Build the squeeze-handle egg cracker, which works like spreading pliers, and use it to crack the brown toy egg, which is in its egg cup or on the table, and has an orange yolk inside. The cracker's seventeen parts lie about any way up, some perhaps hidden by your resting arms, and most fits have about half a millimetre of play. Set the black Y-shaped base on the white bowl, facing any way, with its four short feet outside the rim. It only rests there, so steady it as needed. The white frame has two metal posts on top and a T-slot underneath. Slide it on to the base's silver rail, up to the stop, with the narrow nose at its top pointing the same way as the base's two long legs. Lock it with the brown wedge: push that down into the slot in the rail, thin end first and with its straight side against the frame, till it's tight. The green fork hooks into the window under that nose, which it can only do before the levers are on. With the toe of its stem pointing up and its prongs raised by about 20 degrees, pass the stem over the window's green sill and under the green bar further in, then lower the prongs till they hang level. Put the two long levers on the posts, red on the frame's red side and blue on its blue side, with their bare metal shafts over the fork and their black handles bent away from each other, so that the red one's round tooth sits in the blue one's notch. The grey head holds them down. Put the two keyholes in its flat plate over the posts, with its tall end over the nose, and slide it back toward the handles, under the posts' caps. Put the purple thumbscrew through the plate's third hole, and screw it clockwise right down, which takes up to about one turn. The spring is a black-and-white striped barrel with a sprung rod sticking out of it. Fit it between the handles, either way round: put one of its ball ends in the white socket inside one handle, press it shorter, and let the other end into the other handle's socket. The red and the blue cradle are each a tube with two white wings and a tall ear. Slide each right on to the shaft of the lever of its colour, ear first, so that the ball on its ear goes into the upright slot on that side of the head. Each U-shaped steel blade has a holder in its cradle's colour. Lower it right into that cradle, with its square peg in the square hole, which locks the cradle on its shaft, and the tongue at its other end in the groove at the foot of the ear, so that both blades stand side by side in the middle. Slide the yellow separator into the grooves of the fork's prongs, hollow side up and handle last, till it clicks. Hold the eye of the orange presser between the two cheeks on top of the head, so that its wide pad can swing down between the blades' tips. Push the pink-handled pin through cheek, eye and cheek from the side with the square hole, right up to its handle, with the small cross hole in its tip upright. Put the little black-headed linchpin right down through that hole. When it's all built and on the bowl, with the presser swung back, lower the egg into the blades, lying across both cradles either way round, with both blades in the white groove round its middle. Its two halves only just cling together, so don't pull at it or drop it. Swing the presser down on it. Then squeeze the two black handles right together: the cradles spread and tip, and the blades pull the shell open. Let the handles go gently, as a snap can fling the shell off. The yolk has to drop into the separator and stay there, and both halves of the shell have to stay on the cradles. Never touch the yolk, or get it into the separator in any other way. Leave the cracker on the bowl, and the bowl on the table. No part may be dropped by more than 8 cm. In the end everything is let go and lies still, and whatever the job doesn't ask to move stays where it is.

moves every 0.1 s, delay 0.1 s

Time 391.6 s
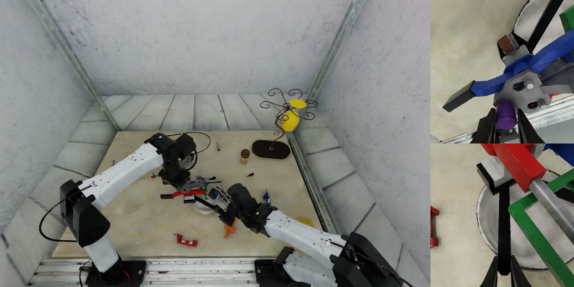C548 R498677320435568534544498590015 L459655334502600500585499447021

L500501500499533500490
L500501500499533500490
L500501500499534500490
L500500500500500500490
L500500500500500500490
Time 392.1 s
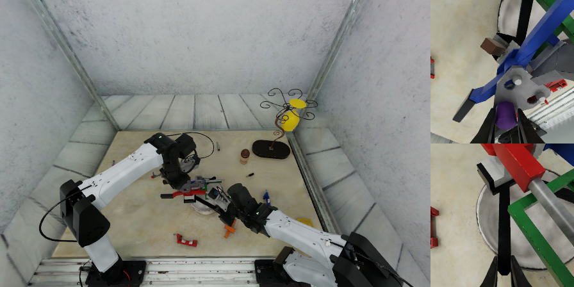C548 R498677320435568534545498589015 L459656335502600500566499425021

hold
hold
hold
L500500500500500500514
L500500500500500500514
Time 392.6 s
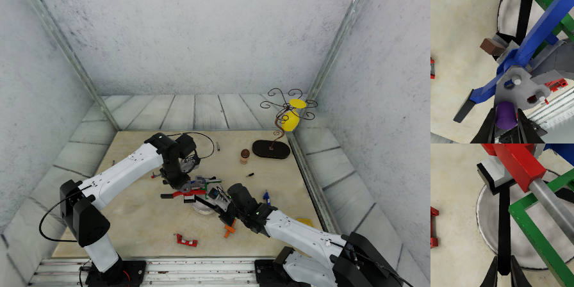C548 R498677320435568534545498589015 L459656335502600500566499425022

L501500500500500499510
L504501498
L506501498498500497500
L506502498498500497500
L506502498498483496500
